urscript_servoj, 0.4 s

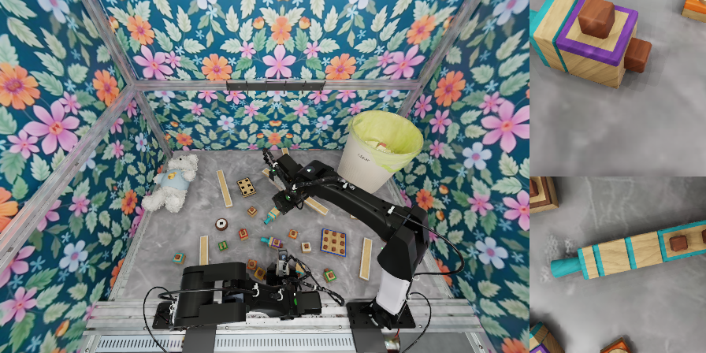R joints 43 110 103 -65 2 6, 326 -16 168, 24 17 -96, 59 -81 0, 58. L joints -87 112 54 -28 -51 -85, 149 3 17, 78 1 -63, 0 -100 -1, 51. Camera -46 62 799, 62 0 -78, 0 -100 0
servoj([0.7478, 1.9155, 1.7991, -1.1325, 0.0413, 0.1106]) # right
rq_move(91) # right
servoj([-1.5118, 1.9483, 0.9500, -0.4909, -0.8936, -1.4763]) # left
rq_move(112) # left

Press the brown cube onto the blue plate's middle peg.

servoj([0.8386, 2.3941, 2.3386, -1.2431, 0.0108, 0.0273]) # right
rq_move(93) # right
rq_move(109) # left
